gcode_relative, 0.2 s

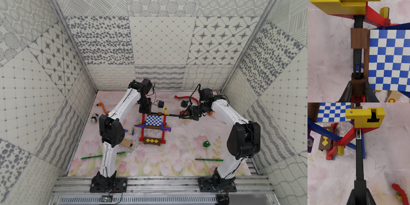R 358 -141 166, 8 70 -71, 99 -12 0, 16. L 382 83 177, 3 -26 -96, -99 9 -6, 20. Camera -118 57 881, 64 -1 -77, 0 -100 0

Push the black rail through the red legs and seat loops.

T1 G91 G1 X-0.8 Y-0.3 Z-0.6 A0.0 B0.0 C0.0 S0.0
T2 G91 G1 X0.0 Y0.4 Z0.0 A0.0 B0.0 C0.0 S0.0
